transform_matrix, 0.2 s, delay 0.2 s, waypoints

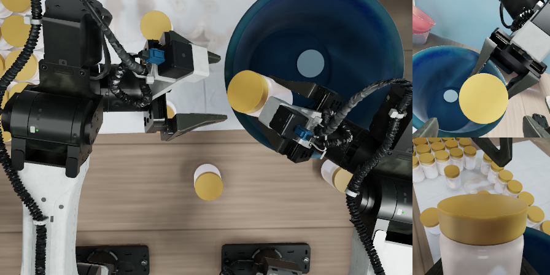R 383 -124 280, 42 73 -54, 89 -43 13, 54. L 401 -45 330, -2 -96 -28, -94 -8 34, 75. Camera 431 -17 855, -18 -3 -98, 0 -100 3
right matrix: 0.140 0.895 0.424 0.383 0.536 -0.429 0.727 -0.124 0.832 0.126 -0.540 0.280; gripper: 0.054
left matrix: 0.353 -0.935 -0.019 0.401 -0.266 -0.081 -0.961 -0.045 0.897 0.344 -0.277 0.330; gripper: 0.075

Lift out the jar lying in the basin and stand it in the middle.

right matrix: 0.134 0.895 0.425 0.383 0.533 -0.426 0.731 -0.124 0.836 0.129 -0.534 0.280; gripper: 0.042
left matrix: 0.347 -0.938 -0.002 0.396 -0.268 -0.097 -0.958 -0.067 0.899 0.333 -0.285 0.320
